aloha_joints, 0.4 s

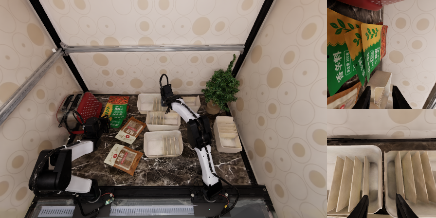R joints 26 132 116 -34 17 18, 569 -98 125, 69 -1 -72, -1 -100 1, 41. L joints -2 83 31 31 1 -91, 413 304 132, 93 -1 -38, 38 2 93, 32. Camera -123 -58 889, 63 0 -78, 0 -100 0
[-0.043, 1.454, 0.538, 0.541, 0.014, -1.589, 0.34, 0.448, 2.298, 2.031, -0.594, 0.301, 0.320, 0.43]

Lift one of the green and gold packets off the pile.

[-0.041, 1.497, 0.540, 0.464, 0.006, -1.573, 0.34, 0.448, 2.298, 2.031, -0.594, 0.301, 0.320, 0.42]
